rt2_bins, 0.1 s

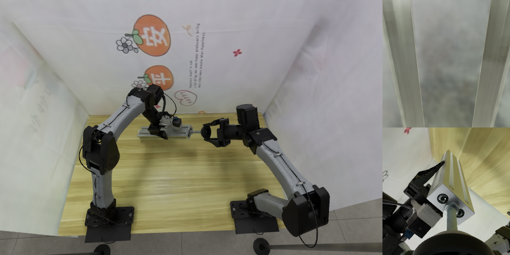R 267 -111 236, 31 83 -47, -78 -7 -63, 58. L 329 55 140, -18 -43 -88, -94 35 2, 60. Camera -131 -25 949, 51 -3 -86, -5 -100 1

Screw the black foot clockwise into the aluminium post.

0 128 128 128 128 128 128 205 128 128 128 128 128 128 202
